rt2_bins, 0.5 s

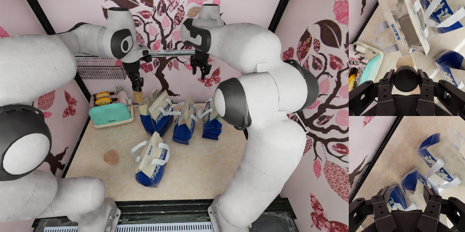R 604 -201 370, -2 5 -100, -82 -58 -1, 58. L 479 124 398, 2 2 -100, -79 -61 -3, 39. Camera -133 -54 881, 65 -1 -76, -2 -100 -1

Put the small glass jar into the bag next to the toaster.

0 128 128 128 128 128 128 82 143 104 130 128 127 143 255
